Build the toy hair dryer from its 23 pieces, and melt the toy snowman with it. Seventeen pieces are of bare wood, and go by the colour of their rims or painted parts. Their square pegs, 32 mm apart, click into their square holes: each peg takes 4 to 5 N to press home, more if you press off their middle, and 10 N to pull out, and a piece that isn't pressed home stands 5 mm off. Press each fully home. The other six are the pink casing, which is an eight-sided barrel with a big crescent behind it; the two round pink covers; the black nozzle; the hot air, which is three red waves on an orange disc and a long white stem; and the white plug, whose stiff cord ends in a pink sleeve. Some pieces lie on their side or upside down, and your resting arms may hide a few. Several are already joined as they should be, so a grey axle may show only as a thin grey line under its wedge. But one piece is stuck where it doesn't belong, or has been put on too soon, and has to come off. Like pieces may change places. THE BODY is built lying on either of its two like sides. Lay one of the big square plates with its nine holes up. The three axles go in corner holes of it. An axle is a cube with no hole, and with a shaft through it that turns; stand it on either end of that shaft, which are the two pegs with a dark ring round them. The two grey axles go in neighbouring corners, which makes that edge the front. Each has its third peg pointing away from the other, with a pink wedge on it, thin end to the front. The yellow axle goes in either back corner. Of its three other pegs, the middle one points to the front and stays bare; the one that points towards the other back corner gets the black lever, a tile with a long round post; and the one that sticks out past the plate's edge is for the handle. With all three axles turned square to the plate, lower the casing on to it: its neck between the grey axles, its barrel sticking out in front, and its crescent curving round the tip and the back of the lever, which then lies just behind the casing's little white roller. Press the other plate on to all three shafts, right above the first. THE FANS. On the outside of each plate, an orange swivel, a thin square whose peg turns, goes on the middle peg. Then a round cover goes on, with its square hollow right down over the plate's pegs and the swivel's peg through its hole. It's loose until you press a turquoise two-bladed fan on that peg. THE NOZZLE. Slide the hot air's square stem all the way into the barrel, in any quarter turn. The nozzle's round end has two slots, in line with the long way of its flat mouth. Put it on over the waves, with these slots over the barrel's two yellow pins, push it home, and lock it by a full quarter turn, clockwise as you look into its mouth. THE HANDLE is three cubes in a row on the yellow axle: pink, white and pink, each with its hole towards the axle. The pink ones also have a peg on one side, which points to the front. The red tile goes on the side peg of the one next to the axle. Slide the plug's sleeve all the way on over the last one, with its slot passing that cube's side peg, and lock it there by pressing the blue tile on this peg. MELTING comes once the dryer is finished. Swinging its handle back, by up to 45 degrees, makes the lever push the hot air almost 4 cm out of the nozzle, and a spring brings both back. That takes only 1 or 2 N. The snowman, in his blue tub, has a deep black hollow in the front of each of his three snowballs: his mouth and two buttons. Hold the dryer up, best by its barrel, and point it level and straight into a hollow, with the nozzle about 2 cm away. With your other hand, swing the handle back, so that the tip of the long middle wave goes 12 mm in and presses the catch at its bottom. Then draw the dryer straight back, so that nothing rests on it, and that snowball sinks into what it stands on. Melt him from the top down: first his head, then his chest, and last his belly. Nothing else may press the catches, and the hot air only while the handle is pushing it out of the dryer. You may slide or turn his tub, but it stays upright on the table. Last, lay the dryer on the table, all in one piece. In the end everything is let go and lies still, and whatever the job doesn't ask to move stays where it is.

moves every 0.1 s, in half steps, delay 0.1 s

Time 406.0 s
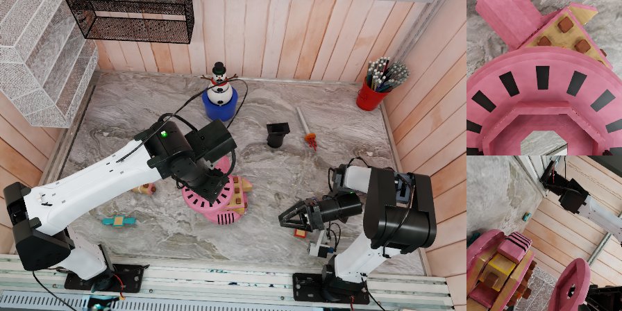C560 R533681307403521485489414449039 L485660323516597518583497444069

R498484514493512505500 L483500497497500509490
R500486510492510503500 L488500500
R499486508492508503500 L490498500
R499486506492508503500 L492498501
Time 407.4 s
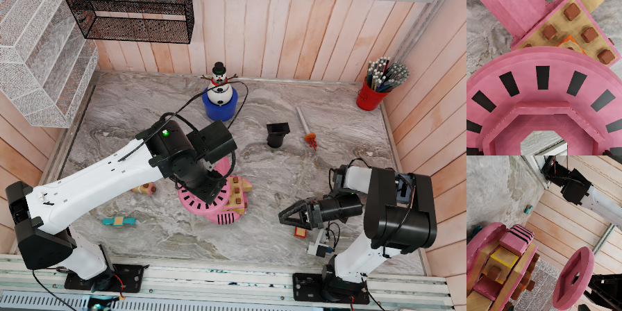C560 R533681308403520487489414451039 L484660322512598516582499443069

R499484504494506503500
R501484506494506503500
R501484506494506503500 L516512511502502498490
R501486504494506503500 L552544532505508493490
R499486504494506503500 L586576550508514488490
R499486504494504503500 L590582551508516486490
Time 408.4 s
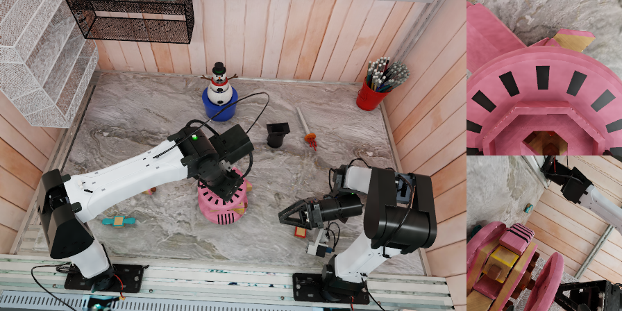C560 R533681308403520488488413451039 L495671329516597519578499438069

R500486502496504503500 L508502501499502494490
R500486502496504503500 L508502499
R500486502496504503500 L506502497
R498486502496504503500 L506502497
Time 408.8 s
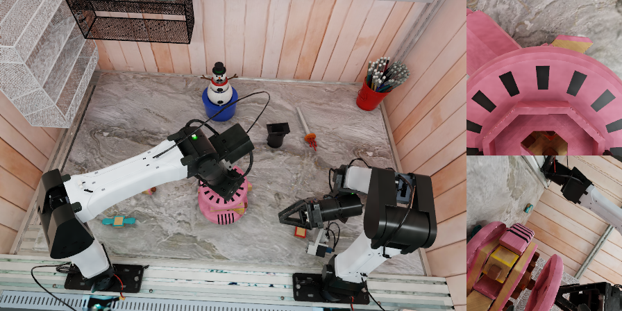C560 R533681308403520488488413451039 L495671330517597519578499437069

R498486502496504503500 L506502497
R498486502 L508502497
R500488502496504503500 L508502497
R500488500496504503500 L506504497
R500488500 L504504497
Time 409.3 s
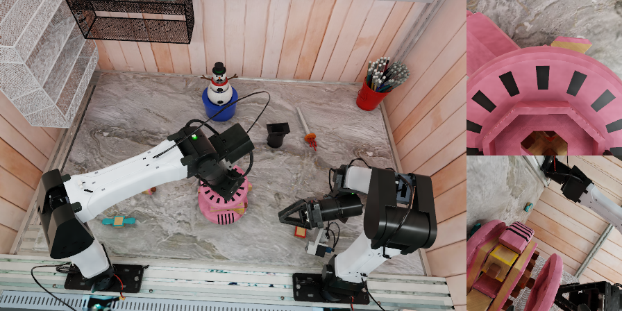C560 R533680308403520488488414451039 L496671330517596520578499437069

R500488500 L504504497
R500488500 L503504495
R500488500 L503504495
R500488500 L501504496
R500488500 L501504496
R500490500 L503504495
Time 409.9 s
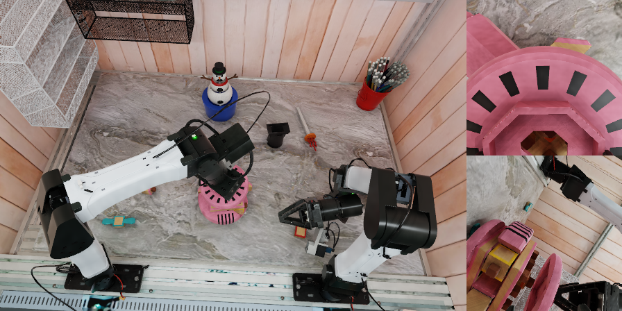C560 R533680308402519489489413452039 L496671330518596520578499437069

R500492500 L501504496
L501504496
L501504496
L504522497496500503490
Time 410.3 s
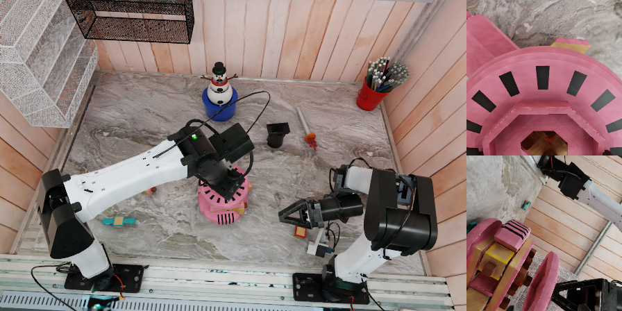C560 R533679308402518489489413453039 L496671330518596520578499437069

L504538499493500507490
L504536499493500505490
L504528499495500505490
L504516497
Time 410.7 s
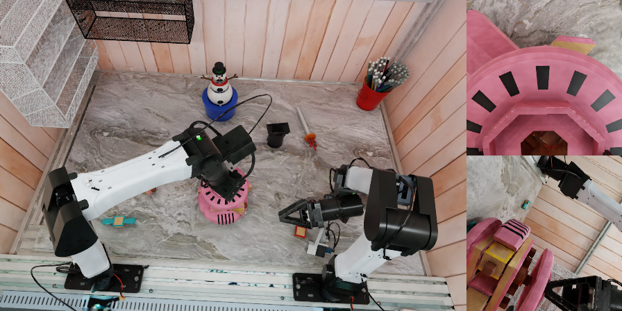C560 R533679308402518489489413453039 L496674330515597518578500437069

L504508497
L504508497
L504508497
L504508497
L504508497
L504508497
L502508498
L502506498
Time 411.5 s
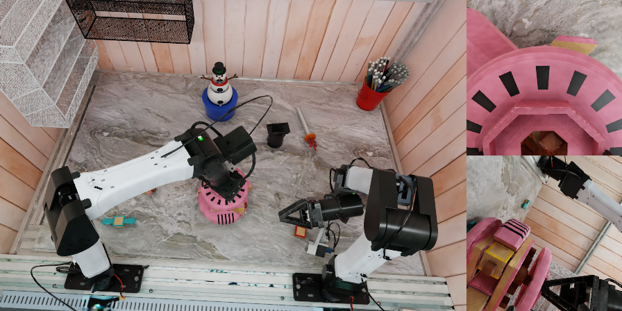C560 R533679308402518489489413453039 L496675331515597518578499437069

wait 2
L499502496
L501502492
L501502492
L501502492
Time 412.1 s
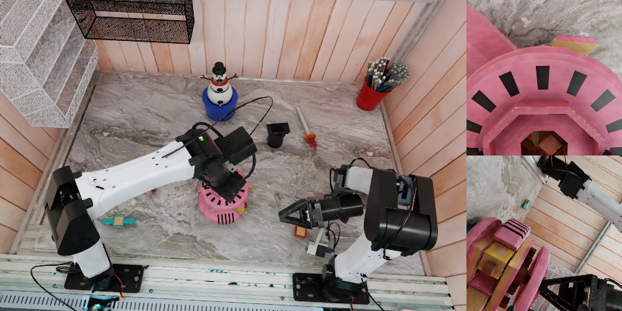C560 R533679308402518489489413453039 L496676330515597517578499437069

L501498496
L502496498
L502496500
L504496497
L504496497
L504496497
L504496497
L504494497
L504494497
L504496497
L504494497
L502494498
L502494498
L502494498
L502494498
L502508500498500502490
L502520500497500505490
L502528500495500507490
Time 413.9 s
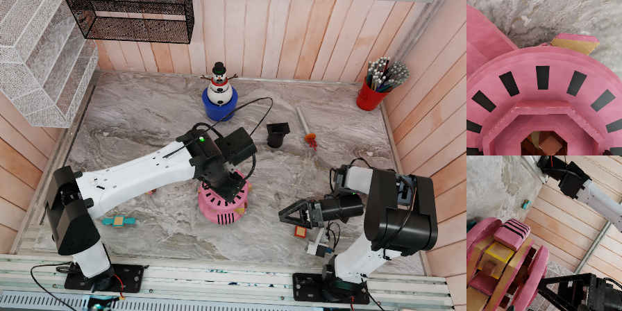C560 R533679308402518489489413453039 L496677330514598517578500437069

L502532500495500509490
L500522502497500507490
L498518502499500506490
L498502502
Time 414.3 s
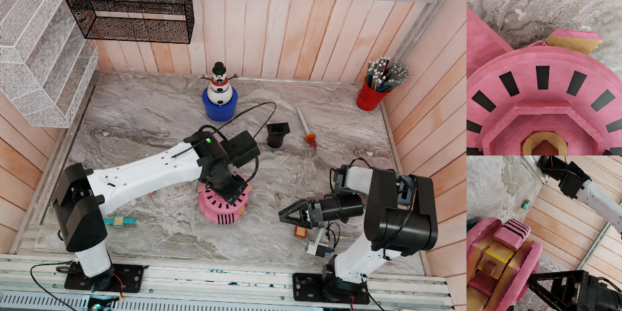C560 R533679308402518489489413453039 L497680330512598514578500437069

L496494499502500500490
L496496501
L496496501
L496496499
L496496499
L496496499
L496496501
L496496499
L496496501
L496496501
L496496501
L496496499
L498496498
L496496501
L500508498
L506522497504500497490
L505520503
L502520512
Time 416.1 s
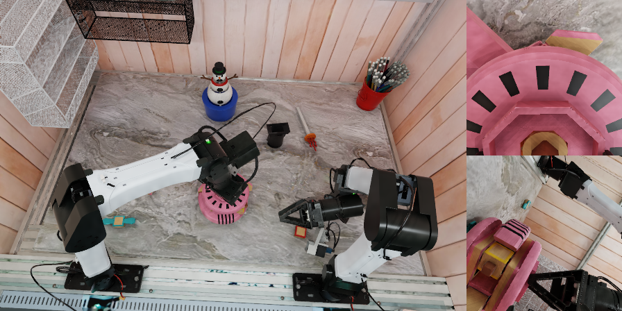C560 R533679308402518489489413453039 L497681330513598515578499437069

L498520513
L495520509
L496520501
L497520496
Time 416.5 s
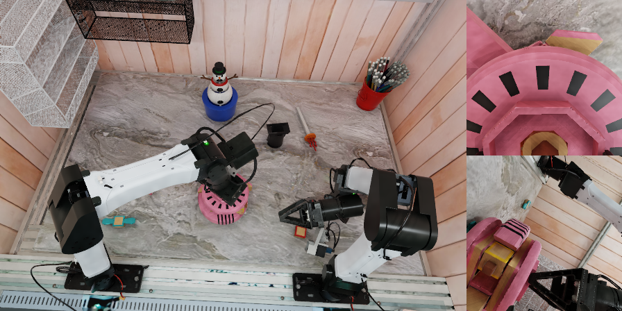C560 R533679308402518489489413453039 L497681330514598515578499437069

L502510500
L505502503
L503502506
L503502506
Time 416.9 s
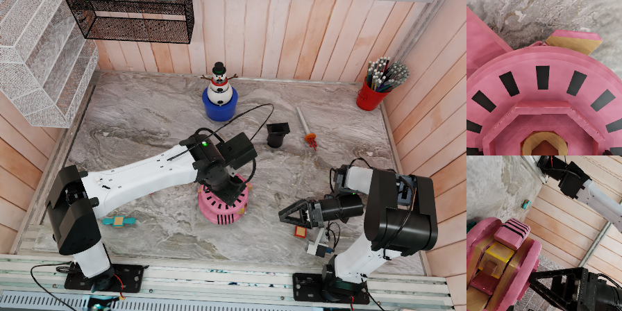C560 R533679308402518489489413453039 L497681330514598516578499437069

L503502504
L503502504
L503502504
L503502504
L503502504
